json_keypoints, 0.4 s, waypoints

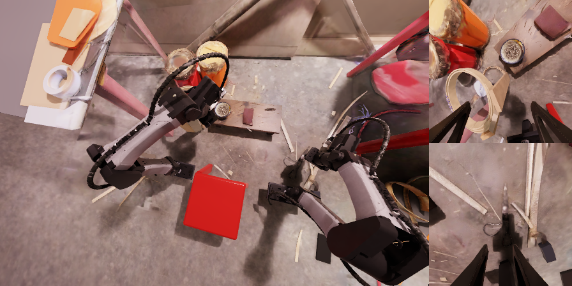R 204 -377 35, 14 -9 -99, -42 -91 2, 40. L 296 167 213, 44 7 -89, -57 -74 -34, 93. Camera 67 19 730, 17 14 -98, 21 -97 -11
{"right": {"points": [187.2, -367.2, 153.7, 216.8, -350.2, 34.8, 191.7, -404.8, 35.9]}, "left": {"points": [242.9, 158.6, 320.7, 263.3, 125.3, 194.0, 328.2, 209.2, 232.7]}}

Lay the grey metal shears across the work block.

{"right": {"points": [177.0, -379.1, 151.1, 208.8, -360.9, 33.0, 185.1, -415.7, 33.3]}, "left": {"points": [243.7, 159.8, 321.5, 263.5, 126.1, 194.8, 328.5, 210.1, 232.9]}}
